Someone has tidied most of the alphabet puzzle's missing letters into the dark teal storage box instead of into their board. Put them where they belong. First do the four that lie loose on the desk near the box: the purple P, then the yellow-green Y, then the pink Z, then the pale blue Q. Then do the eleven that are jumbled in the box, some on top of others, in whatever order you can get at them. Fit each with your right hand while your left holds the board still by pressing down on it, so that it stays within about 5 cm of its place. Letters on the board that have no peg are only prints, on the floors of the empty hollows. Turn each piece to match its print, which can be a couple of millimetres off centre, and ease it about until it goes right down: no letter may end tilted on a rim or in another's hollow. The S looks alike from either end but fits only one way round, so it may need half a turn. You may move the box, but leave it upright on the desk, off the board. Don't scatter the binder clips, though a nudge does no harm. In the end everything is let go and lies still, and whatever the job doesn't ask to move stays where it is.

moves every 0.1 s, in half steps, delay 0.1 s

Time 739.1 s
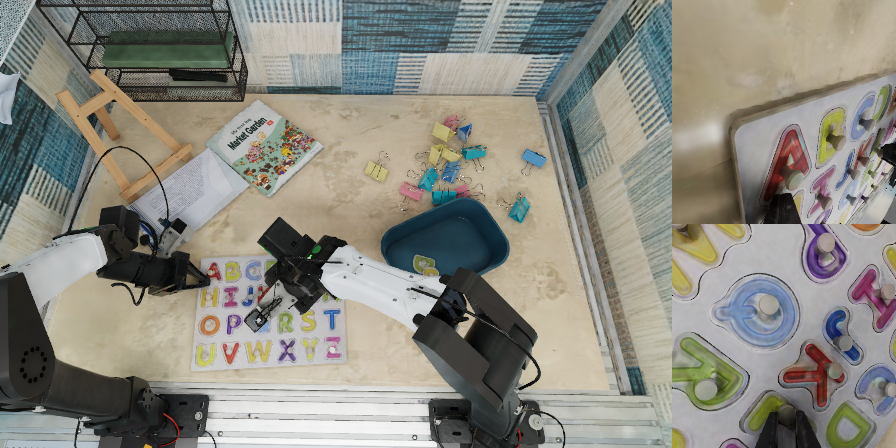C566 R463694294453588496433467567009 L427693304564576505576435505000

R506504496506486500500 L481526489495500516500
R504502490500494500500 L481526489495500516500
R501504486494504500500 L481526489495500516500
R499504484494502500500 L481526489495500516500
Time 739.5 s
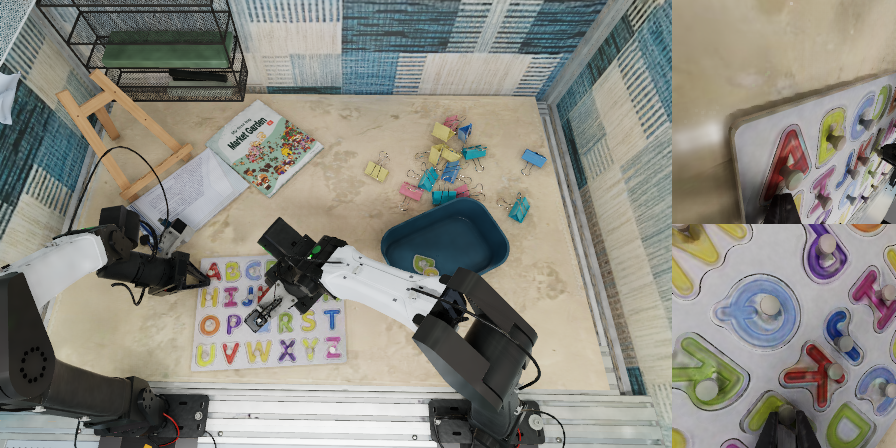C566 R463694294453588496433467566009 L427693304564576505576435505000

R497504480496494500500 L481526489495500516500
R497504482498492500500 L481526489495500516500
R497504482498492500500 L481526489495500516500
R497504482498494500500 L481526489495500516500
R497504482496494500500 L481526489495500516500
R497504482496494500500 L481526489495500516500
R497504482498492500500 L481526489495500516500
R497504482498492500500 L481526489495500516500
R497504482498494500500 L481526489495500516500
R497504482496494500500 L481526489495500516500
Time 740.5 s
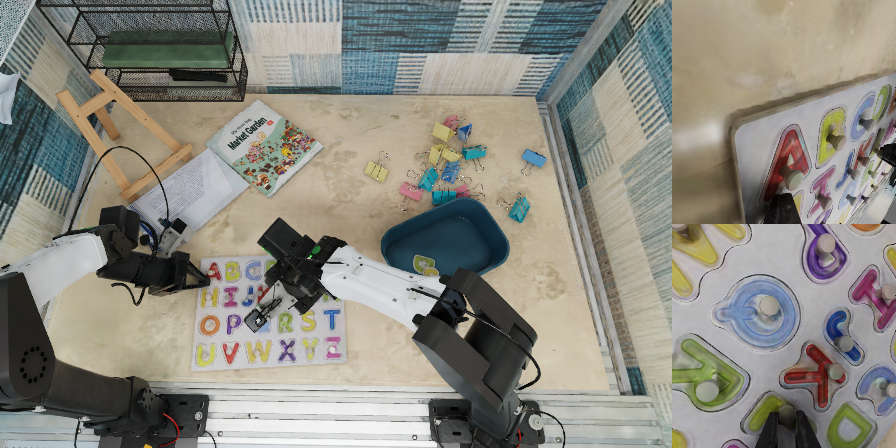C566 R463695294453588496433467567009 L427693304564576505576435505000

R497504484496494500500 L481526489495500516500
R497504484496494500500 L481526489495500516500
R497504484496494500500 L481526489495500516500
R497504484496494500500 L481526489495500516500
R497502484496494500500 L481526489495500516500
R497504484496494500500 L481526489495500516500
R497504486496494500500 L481526489495500516500
R497502486496494500500 L481526489495500516500
R497502486496494500500 L481526489495500516500
R497502486496494500500 L481526489495500516500
R500504490494496504500 L481526489495500516500
R502506494492498506500 L481526489495500516500
R502506494488498509500 L481526489495500516500
R502508494484498509500 L481526489495500516500
R502508496484498509500 L481526489495500516500
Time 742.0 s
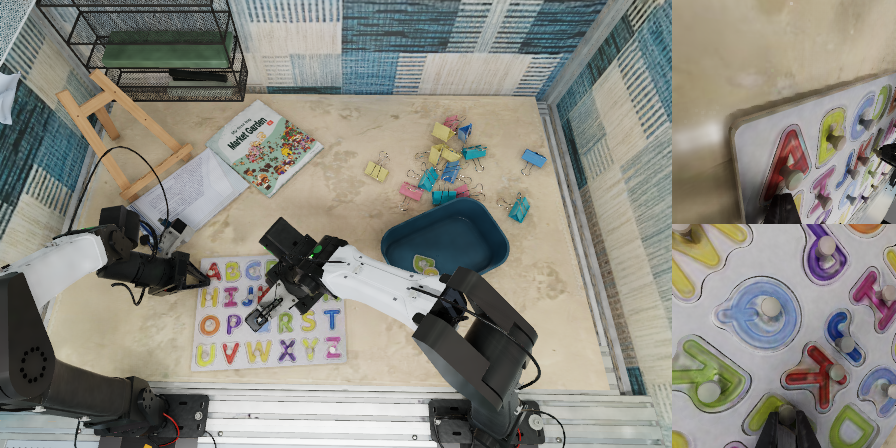C566 R463695294451587494434467567009 L427693304564576505576435505000

R502508496484498509500 L481526489495500516500
R502510496486498507500 L481526489495500516500
R502512498488498505500 L481526489495500516500
R502510498490498502500 L481526489495500516500
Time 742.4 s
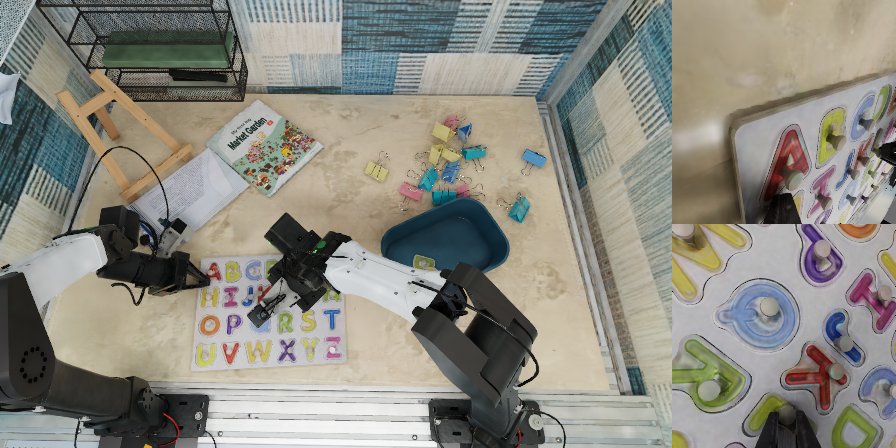C566 R463695294448585490435469569009 L427693304564576505576435505000

R502508498492498502500 L481526489495500516500
R502508498494498500500 L481526489495500516500
R502508498 L481526489495500516500
R502508498 L481526489495500516500
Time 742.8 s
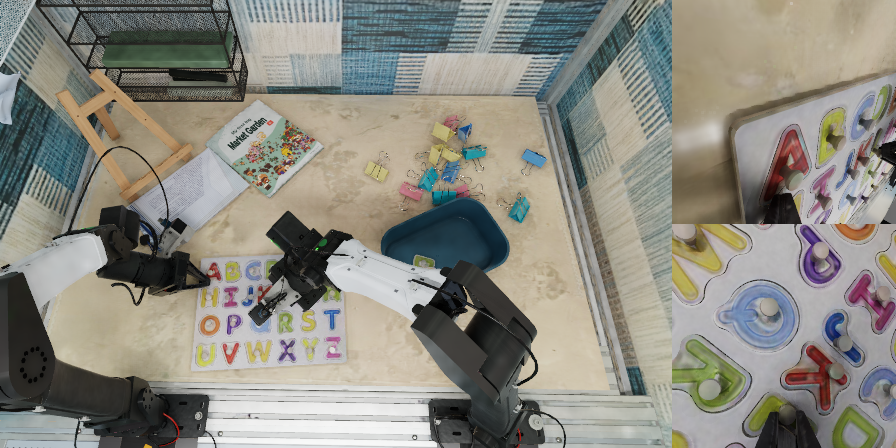C566 R463695294448584489435469569009 L427693304564576505576435505000

R502508498 L481526489495500516500
R502508498 L481526489495500516500
R502508498 L481526489495500516500
R502508498 L481526489495500516500
R502508498 L481526489495500516500
R502508498 L481526489495500516500
R502508498 L481526489495500516500
R502508498 L481526489495500516500
R502508498 L481526489495500516500
R502508498 L481526489495500516500
R500504498498500500520 L481526489495500516500
R500498500500500500520 L481526489495500516500
R500494502500500500514 L481526489495500516500
R508494498 L481526489495500516500
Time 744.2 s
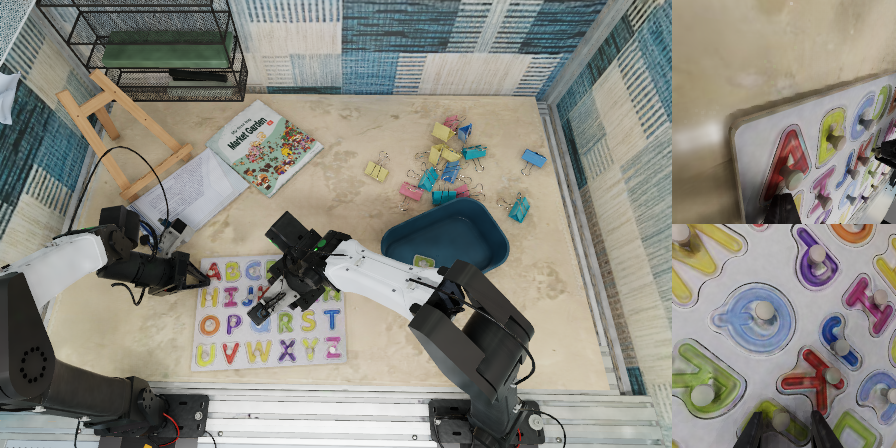C566 R462695294447584489435468569027 L427693304564576505576435505000

R508482498 L481526489495500516500
R508472500 L481526489495500516500
R508452500 L481526489495500516500
R508434504 L481526489495500516500
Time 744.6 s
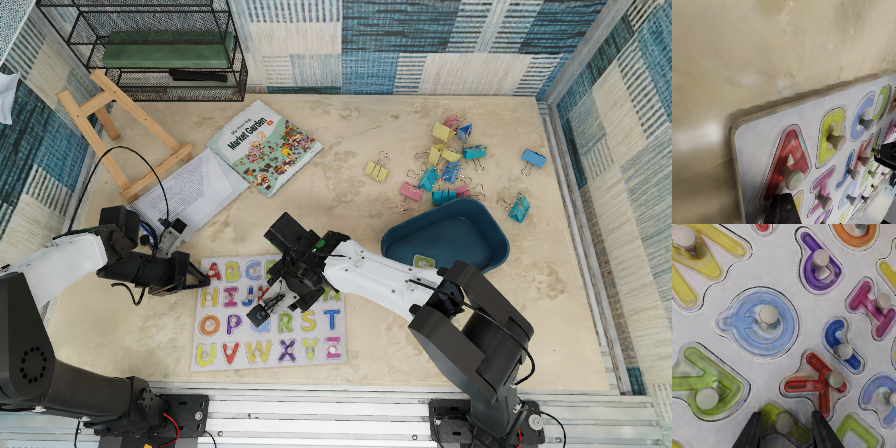C566 R462695293448584487434470569028 L427693304564576505576435505000

R505434512 L481526489495500516500
R497436522506504508500 L481526489495500516500
R495442524508504510500 L481526489495500516500
R493442524508504510500 L481526489495500516500
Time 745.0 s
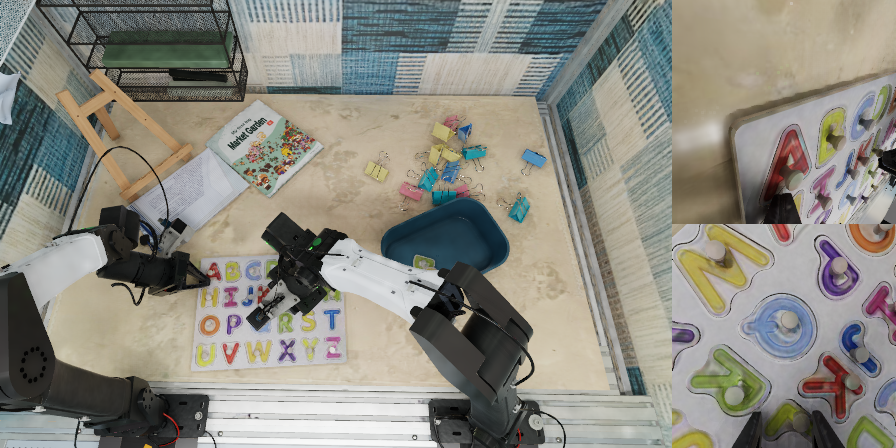C566 R463694291452586484432475569028 L427693304564576505576435505000

R493442524510504510500 L481526489495500516500
R493442524511504512500 L481526489495500516500
R493448524511504512500 L481526489495500516500
R493460522508504510500 L481526489495500516500
